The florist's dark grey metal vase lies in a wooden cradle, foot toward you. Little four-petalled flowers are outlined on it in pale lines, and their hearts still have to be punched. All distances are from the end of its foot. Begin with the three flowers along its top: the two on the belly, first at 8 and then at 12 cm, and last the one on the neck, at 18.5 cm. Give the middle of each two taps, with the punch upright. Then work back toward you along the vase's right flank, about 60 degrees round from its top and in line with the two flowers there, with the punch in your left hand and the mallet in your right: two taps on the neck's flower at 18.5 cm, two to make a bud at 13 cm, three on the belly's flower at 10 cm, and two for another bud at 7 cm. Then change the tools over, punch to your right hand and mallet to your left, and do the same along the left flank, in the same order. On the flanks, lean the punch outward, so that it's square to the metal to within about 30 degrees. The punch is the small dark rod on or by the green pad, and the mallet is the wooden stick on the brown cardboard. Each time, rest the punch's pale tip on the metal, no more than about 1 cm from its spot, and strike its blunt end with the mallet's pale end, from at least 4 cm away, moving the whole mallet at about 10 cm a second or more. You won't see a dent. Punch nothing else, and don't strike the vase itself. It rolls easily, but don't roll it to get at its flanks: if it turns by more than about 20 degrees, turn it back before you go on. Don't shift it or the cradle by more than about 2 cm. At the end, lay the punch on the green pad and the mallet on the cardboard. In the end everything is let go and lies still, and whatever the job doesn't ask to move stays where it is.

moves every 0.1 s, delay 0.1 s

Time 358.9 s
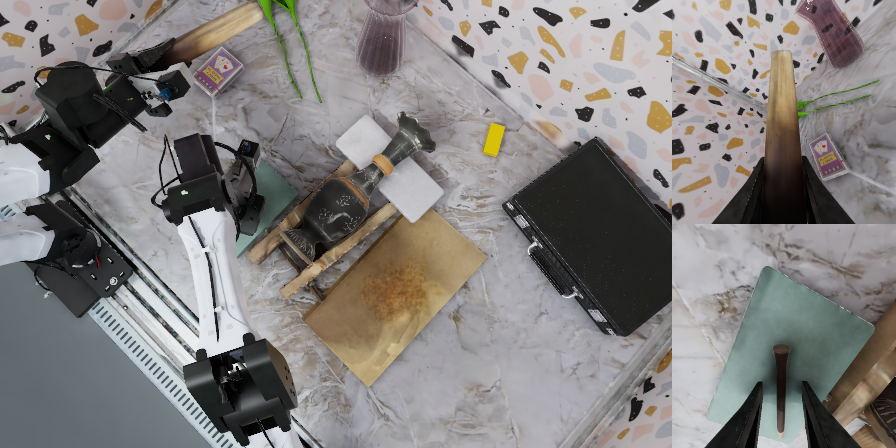C580 R458713293506598519596500471040 L436676352558530576539572442037

R498500506503501501500
R498499506503501501500
R498500506503501501500
R499500506503501501500
R499500507503501501500
R499500506
R499499506503501501460
R499500506503501501460
R500502504501501501483
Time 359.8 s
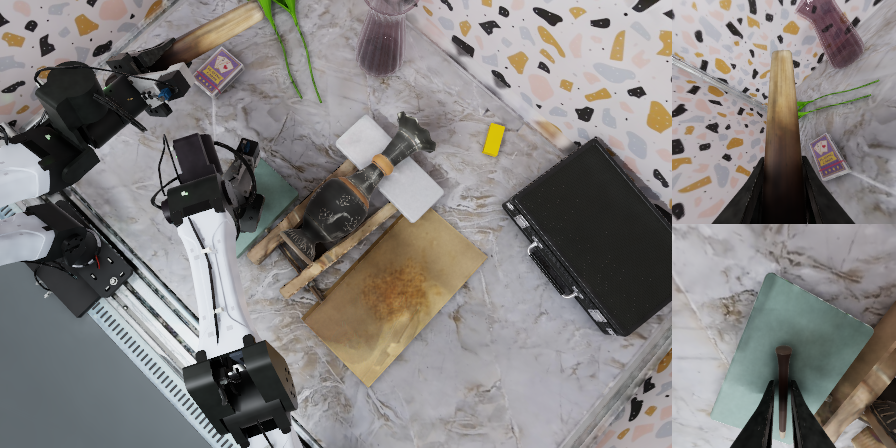C580 R458713294505598521596501471014 L436676352558530576539572442037

R499501503501500501489
R498501503501500501489
R498501502501500501489
R501486505502499503490 L501499498
R504472507502497504490 L503499497
R504459508503496505490 L504498496
R511449511506492507490 L508496493
R518448509507489508490 L510495490
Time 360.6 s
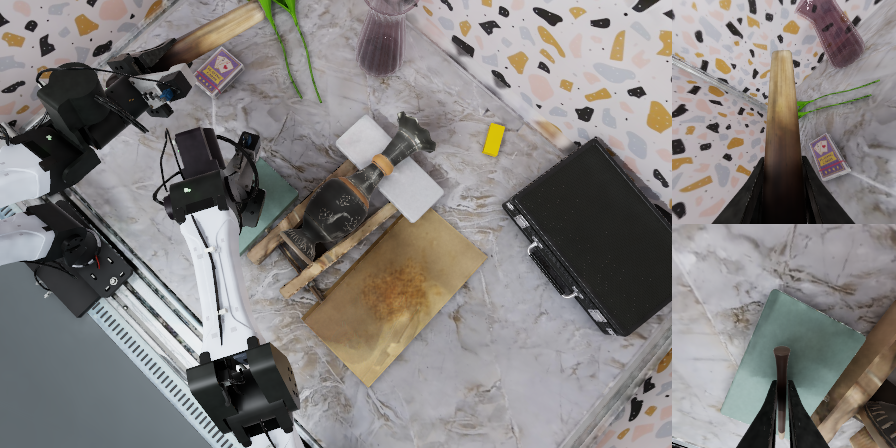C580 R458709297501597524596506471012 L437676352558530576538572443037

R519450505506487507490 L510494490499500499490
R521444509511484508490 L510493488498499499490
R520443512515481509490 L510491487498498499490
R520445515518479509490 L512490486498497498490
R521447518521478509490 L512491486498497498490
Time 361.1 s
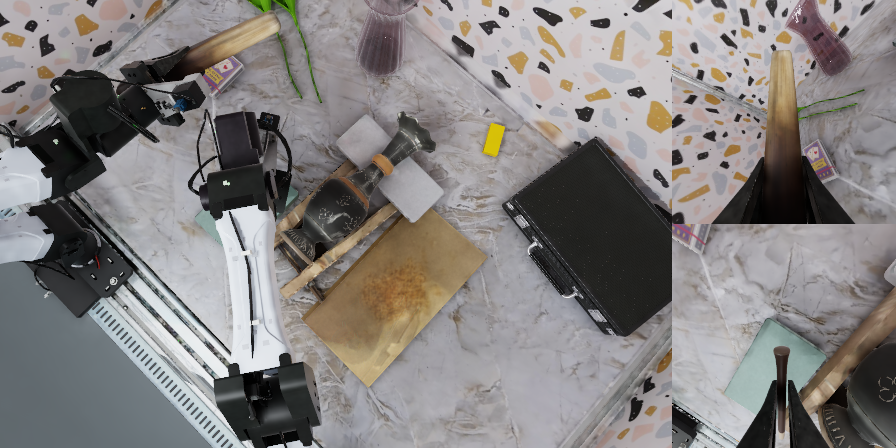C580 R468698302489594531597516484012 L443674347559531574536573441037

R520452519523477507490 L510494486498496498490
R517455519524477506490 L509495487498496499490
R515456519526477504490 L508496487498496499490
R514454520528477503490 L509496488498496499490
R515454520529477501490 L509498488499496499490
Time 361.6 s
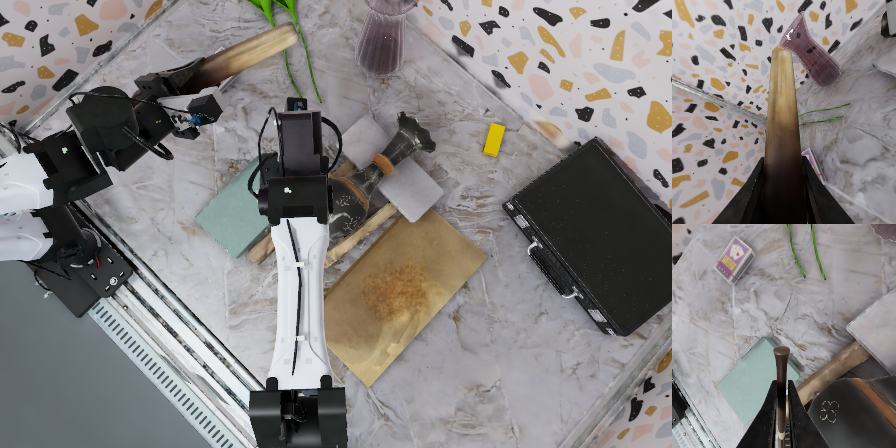C580 R479692308474585545596526507012 L451671340560531574536572440037

R515453521530478500490 L510500488499496499490
R515454521531478498490 L509502488498496500490
R514456519531479497490 L510502489499496499490
R515458518532480495490 L510501489499495499490
R515458517532480494490 L510502488500495499490
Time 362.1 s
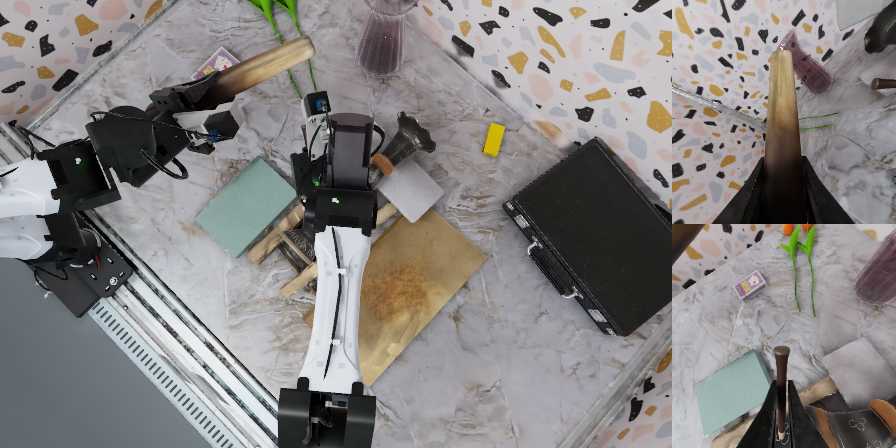C580 R489689315464572559593521532012 L457670334560531573535572440037

R516459517533481493490 L511502488500496498490
R515460516532482492490 L511502488500496497490
R509463512526486493490 L506500493500495497490
R504469508522488494490 L505500495501495496490
R501474506518489495490 L503501496501495496490
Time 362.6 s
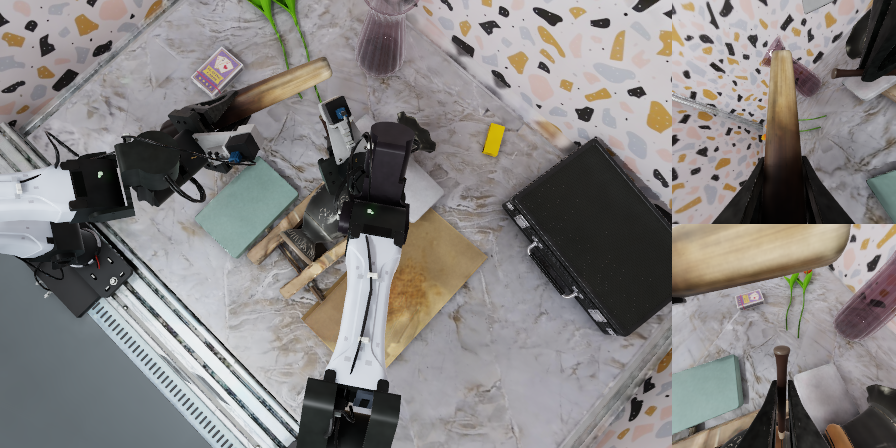C580 R497686320458558570587504548012 L462673328560533573534573440037

R501480503516490496490 L504503496501496496490
R502480503514492497490 L503504496500497496490
R504483502512493497490 L502504497500497496490
R503485502511494497490 L501504497500497497490
R502486502511494497490 L501506496500497497490
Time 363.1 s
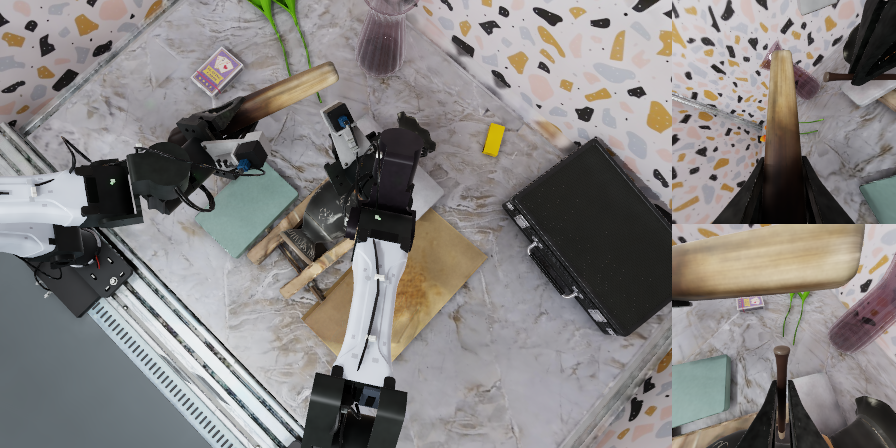C580 R499686321456551574584495554012 L465674326560531574536573441037

R502489501510494498490 L501508495500497498490
R501488501508495498490 L499506497500497498490
R500487501507495499490 L496505499500497498490
R498487501505496499490 L494503501500497498490
R497489500504496499490 L494504501500497499490
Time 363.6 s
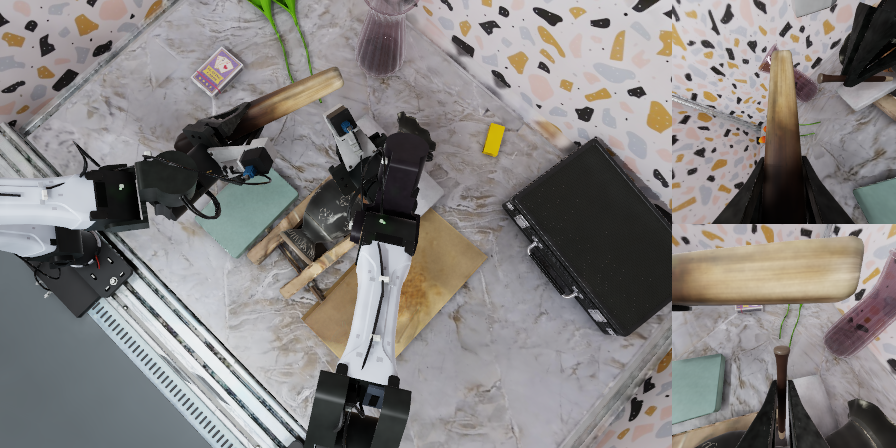C580 R500686321455548575583491555012 L467675324560530575537573442037

R498489500504496499490 L494506501
R498489500504496500490 L494506500
R498490500503497500490 L495506500
R499491501503498500490 L495507499
R500492501 L497506500
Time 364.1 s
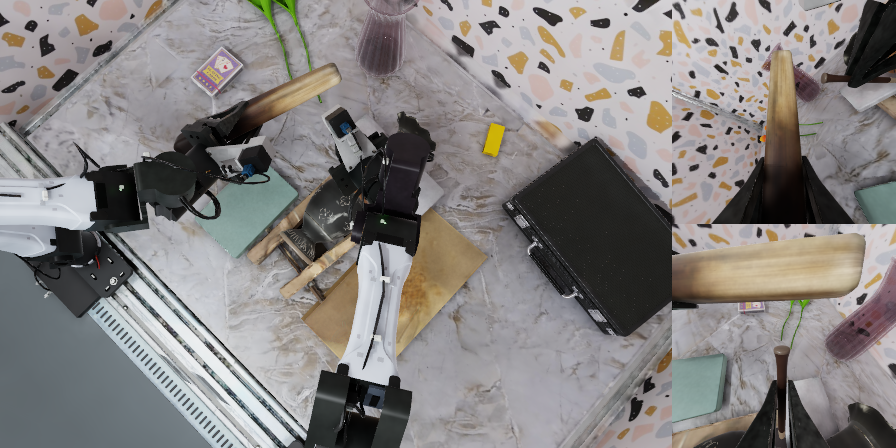C580 R500685321453547575581490558012 L466675325559529576539572443037

R500492501 L498503500
R501493501
R501494501
R501494501
R500494501
R500494501
R500494501
R500494501
R500495501
R500495501
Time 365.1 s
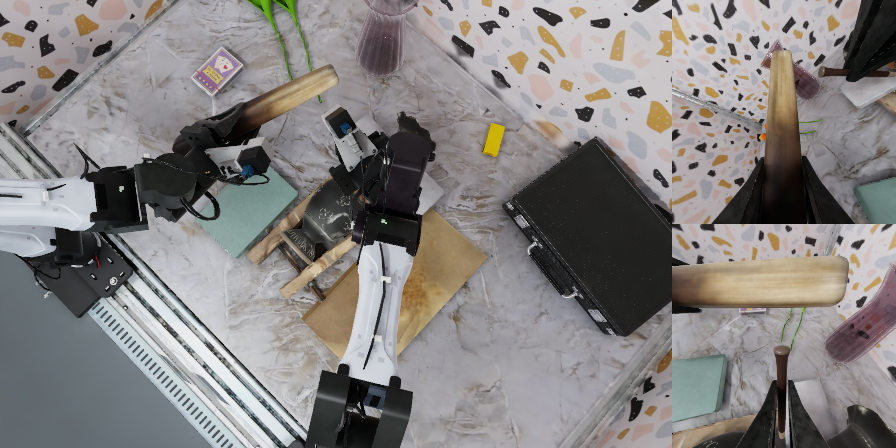C580 R500685321452546575581489558012 L466676325558529576539572443037

R500496500
R500497500
R500497500
hold
hold
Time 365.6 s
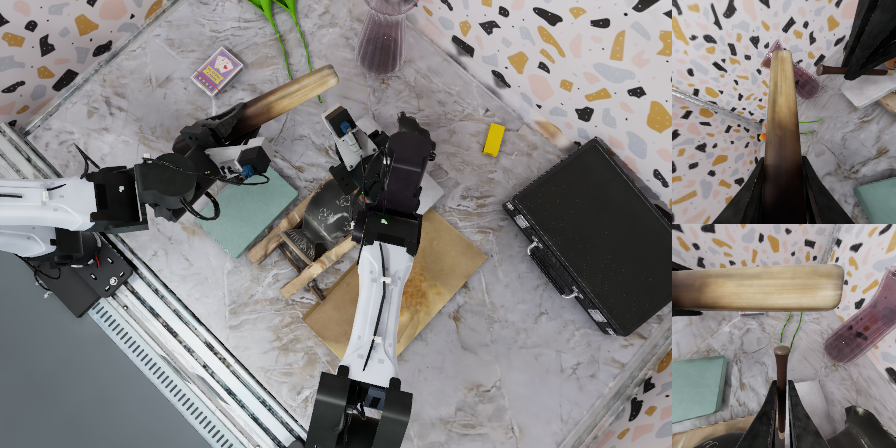C580 R500684321452545575581489558012 L466676325558529576539572443037

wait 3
R503503499499501499490 L500499498
R505504498498503499490 L501498497502500501490
R506505498497503499490 L500497497
R506505497497503499490 L500497498
R505506497497502499490 L499498500
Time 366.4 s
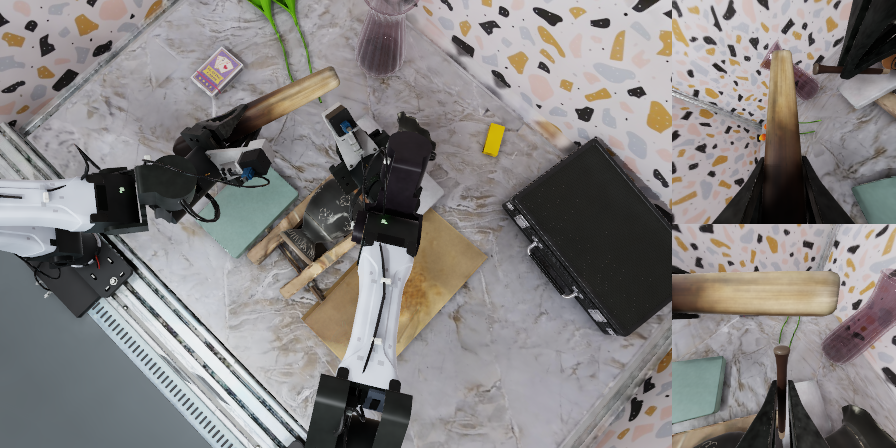C580 R500683322453545576581488557012 L466676324558529576538572443037

R504507497497502499490 L499498500
R503507497497502500490 L499498500
R503506498 L499498500
R502506497 L499498500
R502506497
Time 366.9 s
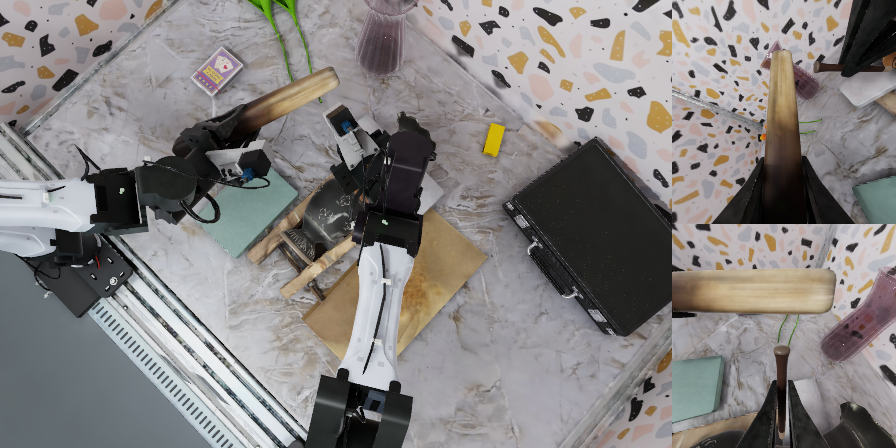C580 R501683322454546576582488556012 L466675324558529576538573443037

R502505498
R501504498
R500504499
R500504499
R499503499
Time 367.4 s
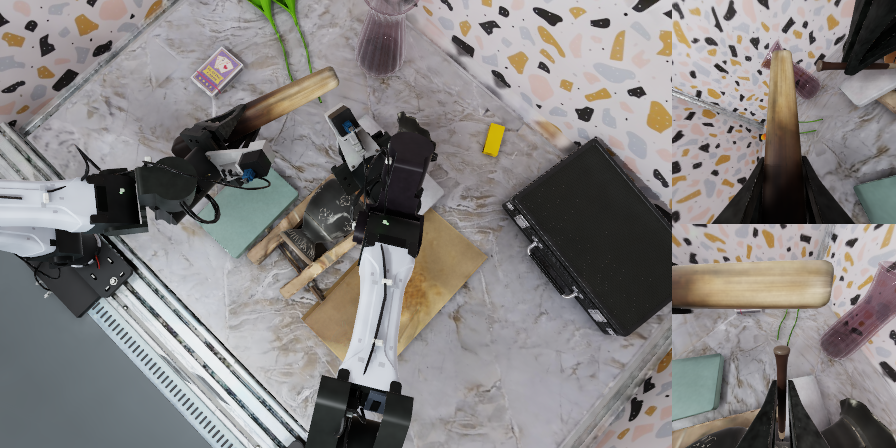C580 R501684321455547576582488556012 L466675324557529577538574444037

R499503499
R499503499
R499503499
R499502499
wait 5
R501502500499501499490
R503505499498502498490
R505507498497502498490
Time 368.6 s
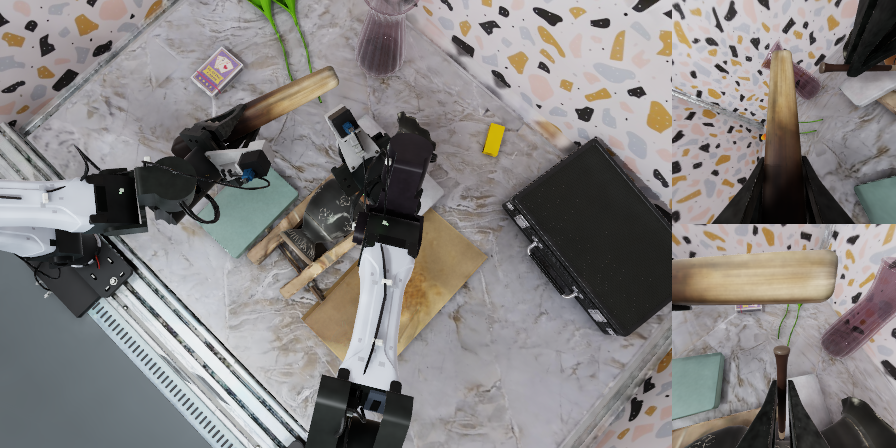C580 R501685321456548576582489556012 L466675324558528577538574444037

R505509497496503498490
R505510497495503497490
R506511496495503497490
R505510496495503497490
R505509497496502497490
